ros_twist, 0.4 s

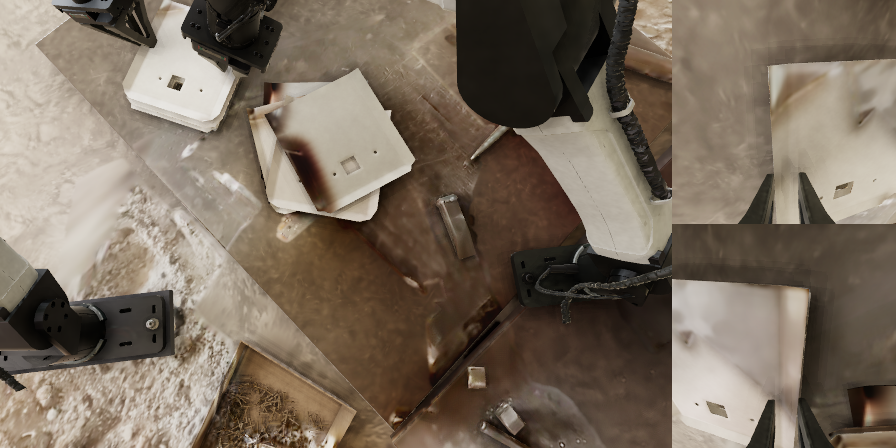R 332 111 33, 10 27 -96, -40 -87 -28, 16. L 393 233 34, -12 -25 -96, -42 -86 28, 17. Camera -10 2 516, 21 -1 -98, -12 -99 -1

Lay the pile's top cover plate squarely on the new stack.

right_twist: {linear: {x: -0.033, y: -0.057, z: -0.025}, angular: {x: -0.13, y: 0.09, z: -0.01}}
right_gripper: {position: 0.016}
left_twist: {linear: {x: 0.037, y: 0.053, z: -0.013}, angular: {x: 0.14, y: -0.11, z: -0.01}}
left_gripper: {position: 0.016}
